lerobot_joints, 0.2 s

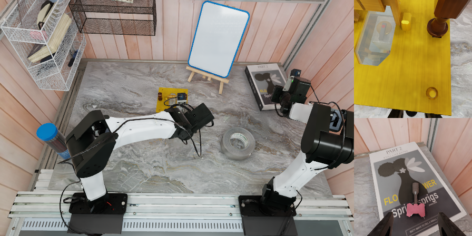R joints -17 100 52 18 -1 0, 464 -437 120, 82 -23 -52, -27 -96 -1, 52. L joints -59 102 73 -38 -35 -56, 291 13 125, 66 3 -75, 7 -100 2, 25. Camera -151 41 839, 54 -2 -84, 1 -100 2
{"right_j1.pos": -16.5, "right_j2.pos": 100.2, "right_j3.pos": 51.6, "right_j4.pos": 18.0, "right_j5.pos": -0.7, "right_j6.pos": 0.2, "right_grip.pos": 56, "left_j1.pos": -58.7, "left_j2.pos": 101.9, "left_j3.pos": 73.1, "left_j4.pos": -38.5, "left_j5.pos": -35.5, "left_j6.pos": -55.8, "left_grip.pos": 27}

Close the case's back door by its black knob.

{"right_j1.pos": -16.5, "right_j2.pos": 100.2, "right_j3.pos": 51.6, "right_j4.pos": 18.0, "right_j5.pos": -0.7, "right_j6.pos": 0.2, "right_grip.pos": 56, "left_j1.pos": -58.7, "left_j2.pos": 102.0, "left_j3.pos": 73.1, "left_j4.pos": -39.1, "left_j5.pos": -35.5, "left_j6.pos": -56.1, "left_grip.pos": 29}
